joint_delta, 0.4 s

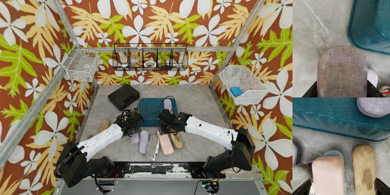R joints 52 88 68 -55 13 40, 226 -70 122, 33 7 -94, 20 -98 0, 92. L joints -39 73 48 -44 -15 -51, 240 160 97, 43 -3 -90, 21 -97 13, 63. Camera -117 63 864, 64 1 -77, 0 -100 -1

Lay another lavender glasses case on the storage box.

R621428421499548598501 L467574654402501490484
